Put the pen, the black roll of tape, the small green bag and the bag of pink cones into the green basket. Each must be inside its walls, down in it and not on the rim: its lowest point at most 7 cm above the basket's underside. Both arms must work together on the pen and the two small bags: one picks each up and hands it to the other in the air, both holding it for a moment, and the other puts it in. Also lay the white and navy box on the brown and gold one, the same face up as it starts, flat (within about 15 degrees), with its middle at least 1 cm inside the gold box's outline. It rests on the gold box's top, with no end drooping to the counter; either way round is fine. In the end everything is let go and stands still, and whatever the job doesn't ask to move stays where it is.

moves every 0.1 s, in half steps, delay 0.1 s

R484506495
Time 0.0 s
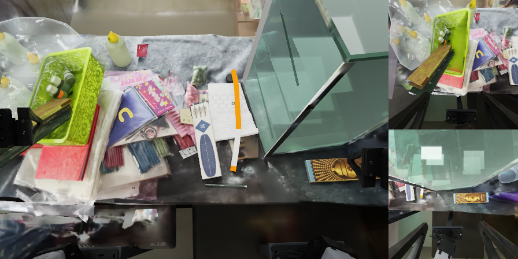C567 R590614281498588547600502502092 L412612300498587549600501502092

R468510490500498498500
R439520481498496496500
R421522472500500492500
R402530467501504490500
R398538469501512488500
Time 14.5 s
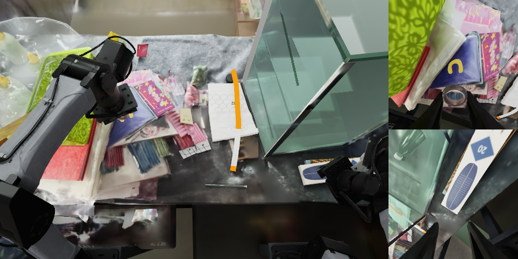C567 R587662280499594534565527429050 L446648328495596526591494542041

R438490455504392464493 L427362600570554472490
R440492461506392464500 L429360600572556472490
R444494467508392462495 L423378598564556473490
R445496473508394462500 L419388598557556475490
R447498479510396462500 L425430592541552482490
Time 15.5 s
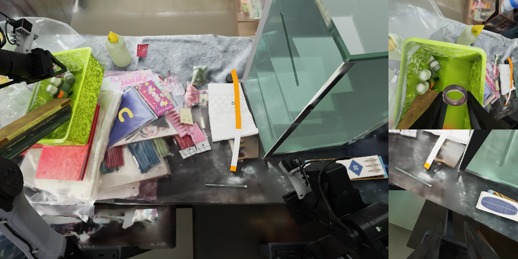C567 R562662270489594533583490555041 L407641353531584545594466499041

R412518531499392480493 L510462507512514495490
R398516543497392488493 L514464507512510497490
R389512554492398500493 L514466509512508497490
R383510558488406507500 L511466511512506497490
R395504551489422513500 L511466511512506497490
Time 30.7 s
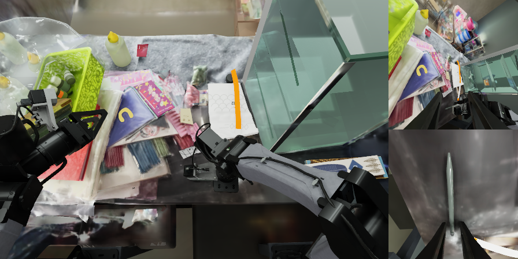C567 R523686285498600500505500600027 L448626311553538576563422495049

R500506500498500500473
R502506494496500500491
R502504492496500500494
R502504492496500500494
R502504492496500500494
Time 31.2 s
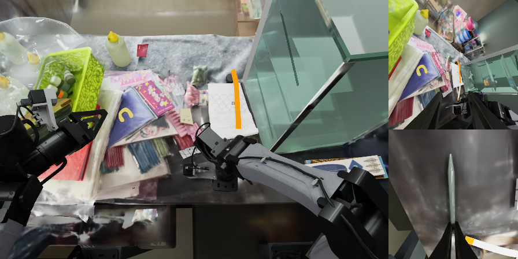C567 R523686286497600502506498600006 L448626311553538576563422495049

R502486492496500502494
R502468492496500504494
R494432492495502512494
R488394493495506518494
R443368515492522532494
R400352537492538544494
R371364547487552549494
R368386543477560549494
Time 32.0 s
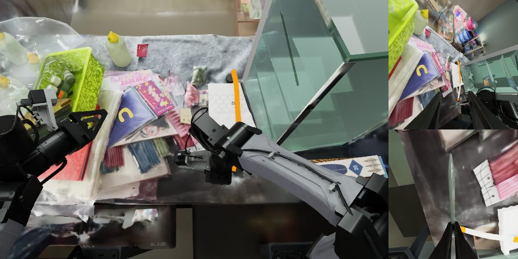C567 R510668292480598502518502598006 L448626311553538576563422495049

R366406537471562547494
R364406537469564546494
R356396536473564551494
R356390540475562553494
R372396537477556549494
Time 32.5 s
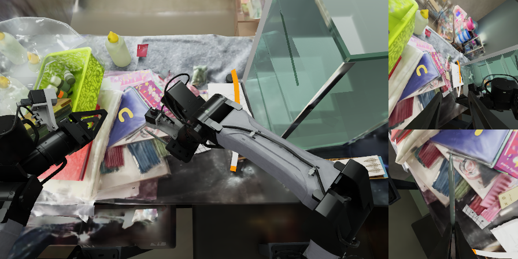C567 R487657301458591501549521585006 L448626311553538576563422495049

R380402542482552545494
R406414535488540539494 L507504510
R424424528492532534494 L515510523
R449436519497520526494 L524518539
R459440518501514522494 L535526552
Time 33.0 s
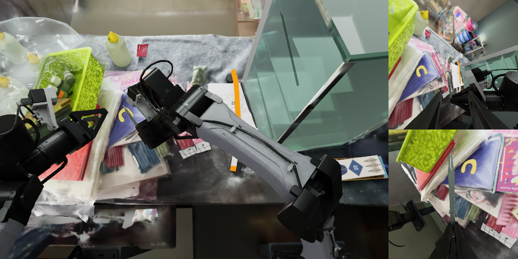C567 R469648306444583506566540564006 L449627313553538576563422495049

R469444514505506520494 L539528558
R475448513507502518494 L537524560
R477450511507500516494 L529514556
R477450511509500517494 L525506551506498498500
R477450511509498517494 L518496539506498498500
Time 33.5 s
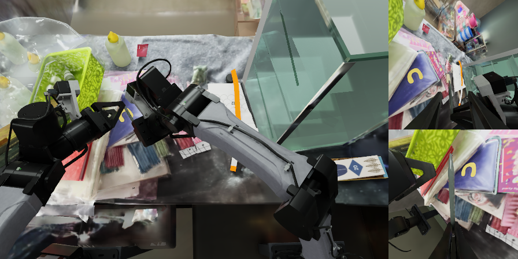C567 R468647307443582507568542560006 L456634321553541574563422497049

R479450511509498517494 L516488531508498498500
R481454509509498515494 L511482525508500498500
R488468505505498510494 L509482521508500498500
R494480502504498506494 L507486518
R498486500 L507486516
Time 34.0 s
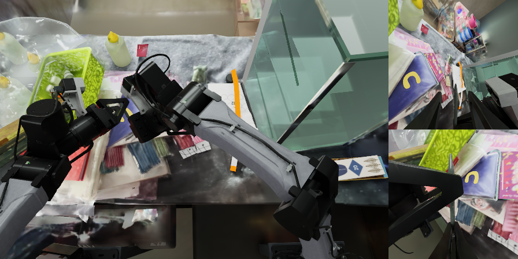C567 R465642309438578509565544562006 L457635323553540575563422496049

R500490500 L507488514
R502492500 L507488514
R502492500 L507488512
R502492500 L506486508
R502492500 L504488504
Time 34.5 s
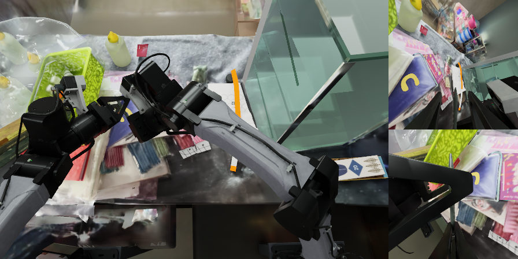C567 R464642309438578509564545562006 L458634325553539575563422496049

R502492500 L502494502
R502494500
R502494498
R502496498
R502496498
R502496498
R502496500
R502496500
R502496498
R502496498
R502496498
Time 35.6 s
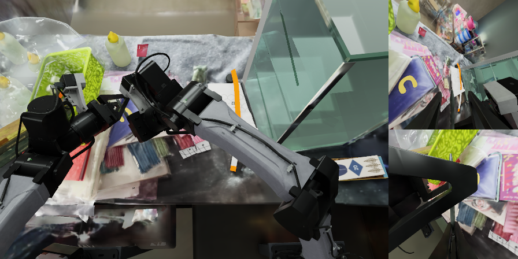C567 R464642309438578509564545562006 L458633325553538576562422495049

hold
hold
R502504500
R502506500
R502506500
R502504500 L500500500498500500460
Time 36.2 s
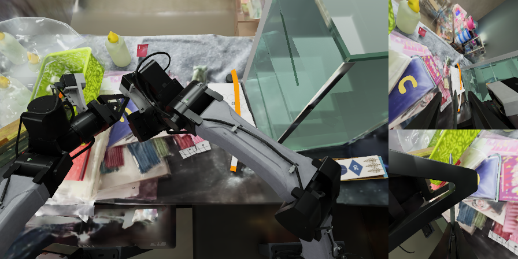C567 R465641309437577509564545563006 L458633325553538576562422495048

R502504500 L500502500498500500460
R502504500 L500502500498500500472
R502506500 L500502498498500500493
R502506500 L500502498498500500495
R502506500 L500502498498500500495
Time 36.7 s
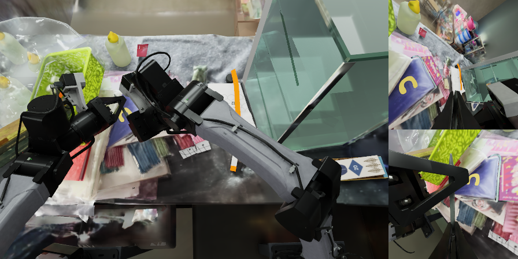C567 R465641309437577509564545563006 L458633325553538576563422495006

R502506500 L500502498498500500495
R502504500
R502506500
R502506500
R502506500
R502504500
R502504500
R500504500500500498529
R500504500500500498529
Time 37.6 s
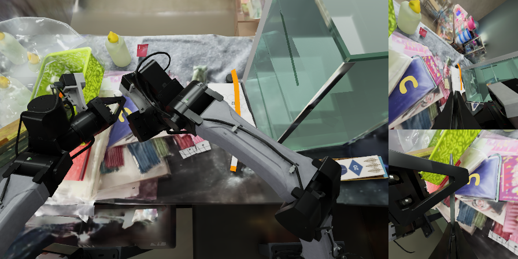C567 R465641308437577509564545563014 L458633325553539576563422496006

R500504500500502498520
R502504500
R502504500
R502504500
R512490499
R524474497
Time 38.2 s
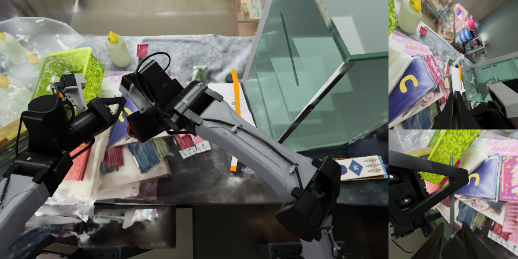C567 R465641309438578509564544563034 L458633325553539575563422496006

R549476515500514496500
R570478534500524492500
R590508573503544482512 L484494493502502504495
R600538607503562476512 L469488486500502506495
R606570622504574470515 L441476481497504514495
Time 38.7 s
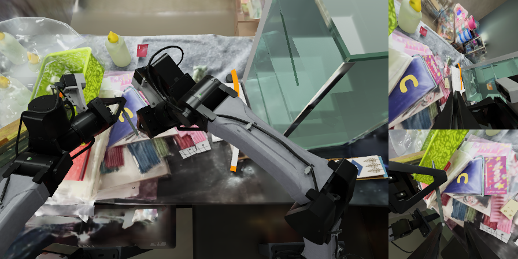C567 R476640316444581519575539554046 L457634325553540575563423497006

R607582626504580468509 L417460476497506522495
R601594632506578466511 L403446509492508538495
R597610637504578464507 L404452537483512551495
R581624630502566466506 L406470567473514559495
R568620618502556470500 L404506575461514562495
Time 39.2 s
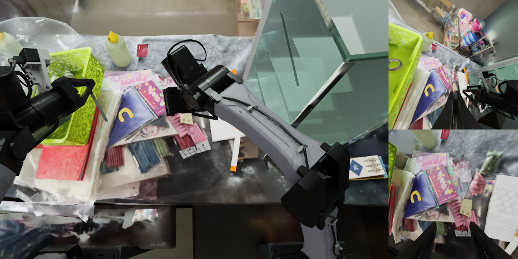C567 R494656338476589539597519516062 L439616335543549576579438495006

R551598587499540474500 L393546562457514554495
R539580566499530478500 L381562552460514546495
R528558544499522484500 L382586526464516528495
R525546527499516488500 L391598514469520512495
R523534517499512490500 L418594498474520501495
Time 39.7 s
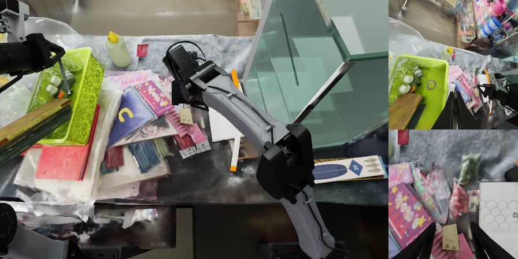C567 R499669349491591542600509502063 L417621351531569565592460499006

R519528515498510492500 L442576497482522493495
R517526513496510494500 L470550492488518491495
R517526513496510494500 L486530491493516490495
R517528511496510494500 L497518490494512492495
R517530511496508494500 L499516490494508492495
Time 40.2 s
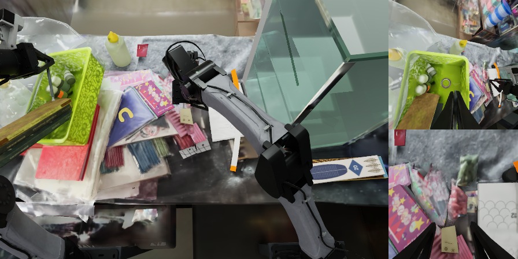C567 R499669350493590542600508500063 L409628353536572559591460494006

R516528509496508496500 L499520488492506492495
R510516505 L497522488492504492495
R504502502 L497520488492502492495
R498494502 L497522490490502491495
R496494502 L497522490490502491495
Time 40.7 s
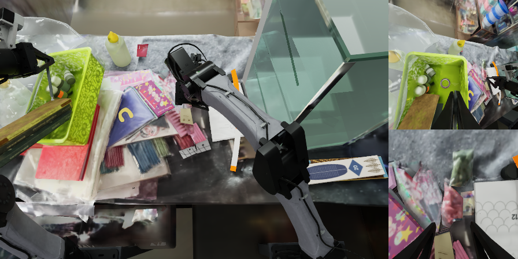C567 R502673351497591540600505496063 L409628352538572558591459492006

R496494500 L498518492492502494495
R496498498 L502506496
R498498498 L502496498
L502494500
L500494500
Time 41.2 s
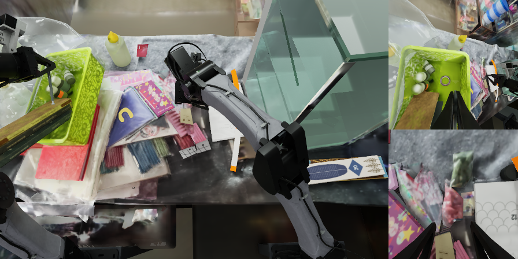C567 R502673351496591541600506496063 L409632351541573555589455493006

L500494500
L500494500
L500494500
L500496500
L500496500
hold
hold
L500496500
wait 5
R500514498 L504512500498500502495
R498526498 L508526498496502502495
R498530500 L514554499488506503495
R494520508506498504500 L516582497484508503495
R491512514508500504500 L522604497480512505495
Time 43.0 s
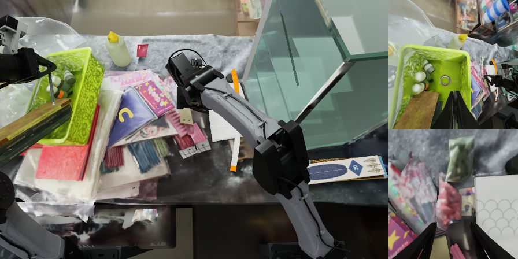C567 R503680349499593538600503496063 L409633351541574554589455493006

R489506513508500504500 L528628497474514505495
R487500515510500507500 L526630501478510505495
R491508514508500504500 L522626503484508505495
R495512510506500502500 L516606501490504505495
R493506512506500504500 L512584507496502506495
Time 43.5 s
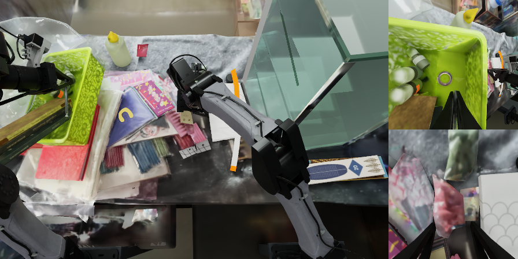C567 R503684349498592539600504496063 L414650349544579543589454493006

R495506512506500504500 L508564508498502506495
R495506510 L508550508
R496502508 L506540506
R494498506 L506538502494500504495
R496498504 L506540498492500502495
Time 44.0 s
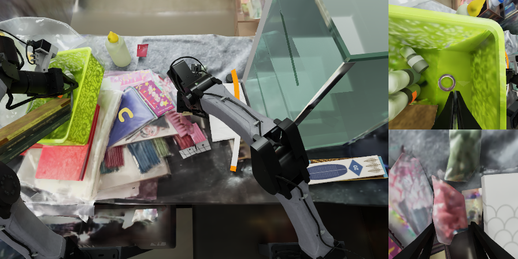C567 R502685350497592540600505496063 L415654350543578544589456491006

R496498504 L506540498492500502495
R498498504 L506540498492500502495
R496498504 L506536498492500502495
R496498504 L504528498494500502495
R498498504 L500516498
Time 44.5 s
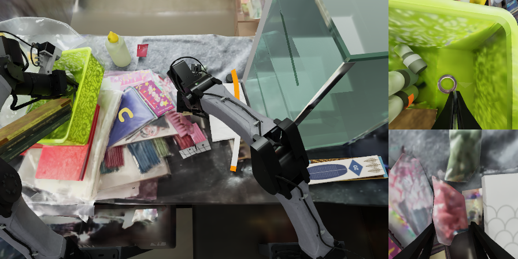C567 R502685350497591540600505496063 L416658350543580542590456491006

R498498504 L498506500
R498498504
R496498502
R496498502
hold
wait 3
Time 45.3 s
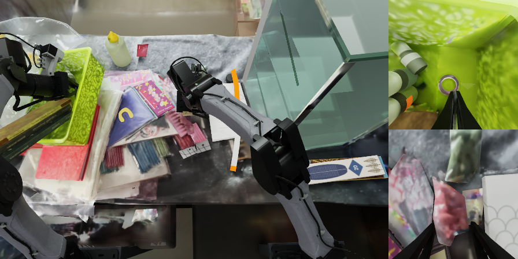C567 R502685350496591541600506496063 L416659350542580542590457492006

hold
hold
hold
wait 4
R500500500498498498460 L500498498500500498521
R500500500498500498460 L500498498500500498521
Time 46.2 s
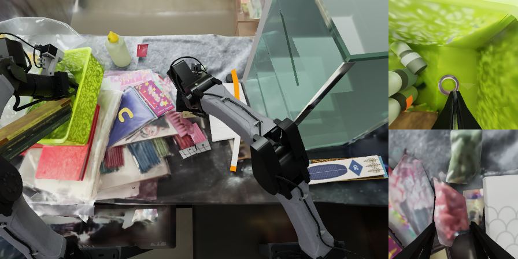C567 R502685351496591541600506496049 L416659350542580542590457492010

R502500500498500498460 L500498498500500498516
R500500500498500500460
R502502498498500500460
R502502498
R500484496500500498490 L496482498
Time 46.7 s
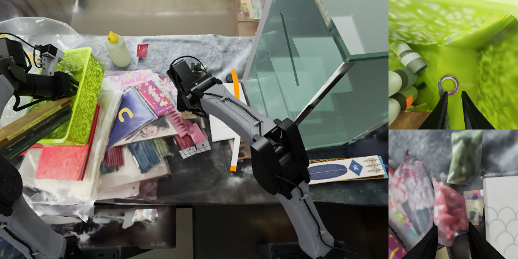C567 R502684351496591542600506496048 L416659350542580542590457492026

R500464496504500498490 L492464498502498498500
R496430492508498500490 L486428495506498500500
R493398488514498503490 L478394495510496501500
R458362466517488517490 L475358489518492505500
R421336446520478531490 L477338477524492507500
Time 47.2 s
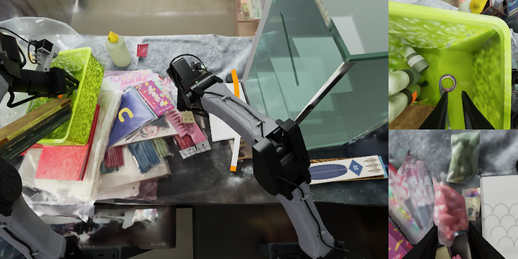C567 R501678349495590542600507498048 L413651351541580544590458492026

R392338424518470543490 L519340451518494497509
R379362411512464547490 L554340435515496485509
R375386411507462548490 L592370423506500468514
R376398415505462550490 L617402416496504456510
R388404424505466548490 L641438413487508445512
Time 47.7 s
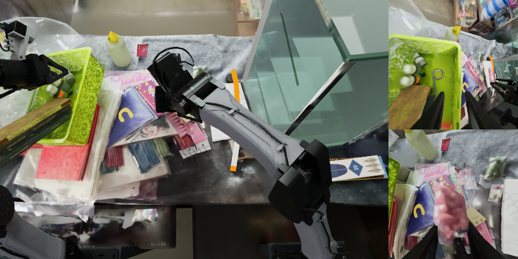C567 R481653336467583545594529517048 L418630344544573552588452492041

R397400432508468546490 L651458418481510441507
R419408450508476540490 L648472434483508441505
R436420461506482534490 L643474452491508443500
R455434476507490528490 L623480483500504458500
R467438484507494524490 L602480509508502470500
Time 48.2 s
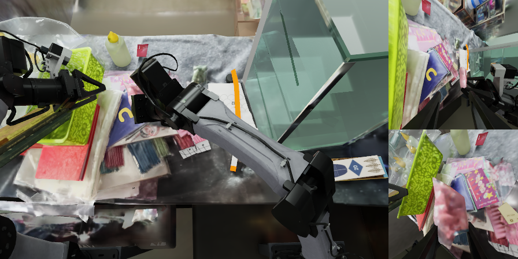C567 R466644325445575537583545533048 L448633329571561535565424501052

R476442491507496522490 L575478528515500483500
R482444495507498520490 L558478531517498489500
R484446495507498518490 L539476526516498493500
R486448495507500518490 L525478519514498497500
R486448497507500516490 L513480515512498499500
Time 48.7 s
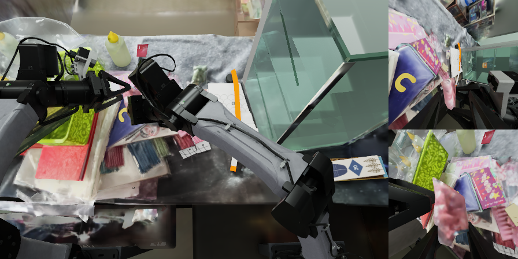C567 R465643324443574536582547534048 L459634333575555537559419500052

R486448497507500516490 L507484510510500501500
R488454497507500514490 L506486506510500503500
R490470497505500510490 L506488504508500502500
R494492498 L506488504508500502500
R498512500 L506488502508500502500
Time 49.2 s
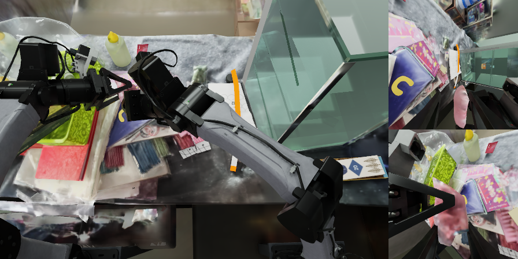C567 R463634324437567539578552536048 L459633334575554538558419499052

R500520500 L504488502508500502500
R502516500 L500490502506500502500
R500512500 L498490500
R500510502 L498492498
R500508502 L498492498
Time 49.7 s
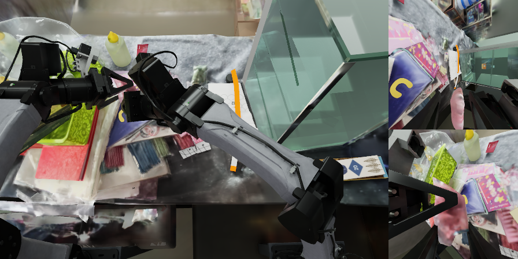C567 R463636323437567539578552535048 L460633334575554539559419498052

R500508502 L500490498
R500508502 L500490498
R500508502 L500492498
R500508502 L500492498
R500506502 L500496498
R500506502
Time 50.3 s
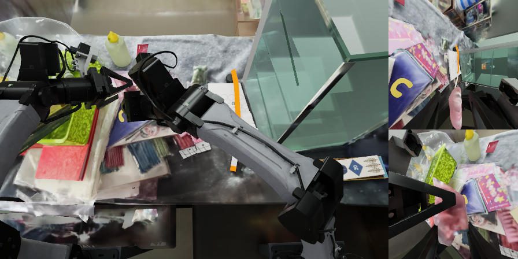C567 R463636323437567539578552535048 L460632334575553539559419497052

R500506502
R500506502
R500506500
R500506500
R500506500
R500506500
R500506500
R500504500
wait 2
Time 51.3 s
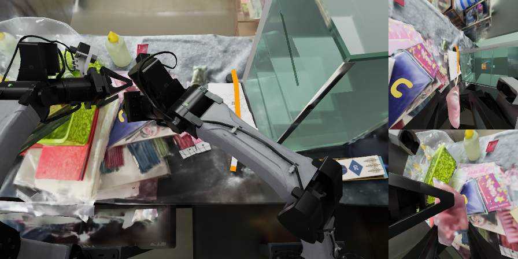C567 R463636323438568539578552535048 L460632334575553539559419497052

hold
hold
L500500500500500500460
L500500500500500500460
L500500500500500500467
L502496498500502498486
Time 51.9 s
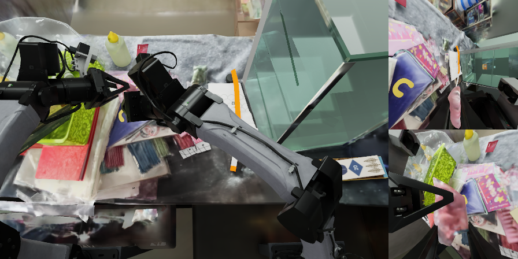C567 R463636324438568539578551535048 L459632334574554540560420497012

L502496498500500498489
L502498498500500498490
L502498498500500498490
L502496498
L502498498
L502496498
L502496500
L502496500
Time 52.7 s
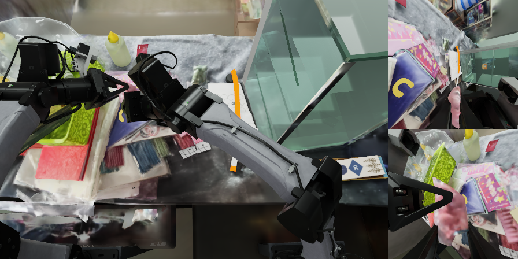C567 R463636323438568539578551535048 L459633334574554540560420497011

L502496500
L502496500
R500500500500500500516 L502496500
R500500500500500500516 L502496500
R500500500500500500515
hold
L500504502
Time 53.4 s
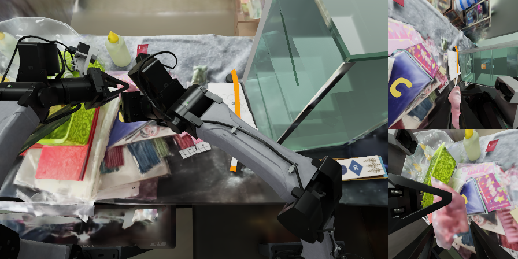C567 R463636323438568539578552535063 L460631334575553540559419497010

L498506504
R510488495 L498506504
R521478487 L498506504
R545462482500502498500 L498506502
R569446478502504498500 L498506502
R592468511507516488500 L480498501500500504491
R605496552513526481500 L460490500502498506491
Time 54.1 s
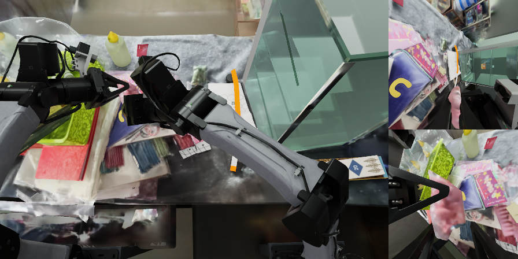C567 R467635320439570538579550535063 L460631334575553540559419496010

R613536594515536473500 L426476494505496516491
R616568610516542467500 L398460489509494523491
R612574614518542465500 L375444477514486543491
R604586618518542463500 L364440463515482559491
R598598621518542461500 L356440452516478573491
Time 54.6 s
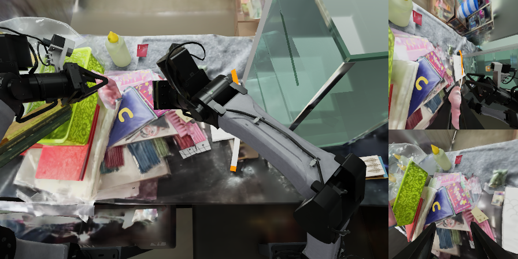C567 R487643338462575555592533520063 L443624334564560548570429494010

R598600623518542461500 L346444450516476579491
R591592625518540463500 L347488470507486562491
R581578630520538465500 L350530490496498546491
R563556626522534471500 L376560505487508525491
R552550615519530473500 L405578515481514511491
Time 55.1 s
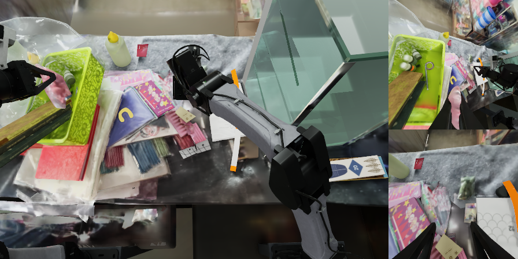C567 R500665357490578562599510502063 L419615331539569561589455495010

R543538590515524477500 L446566507482516503491
R542534568509520478500 L472540501488514497491
R542524540503516480500 L488514495494510498491
R539516526501514484500 L494504494496508498491
R535510514501510488500 L494506494494504496491
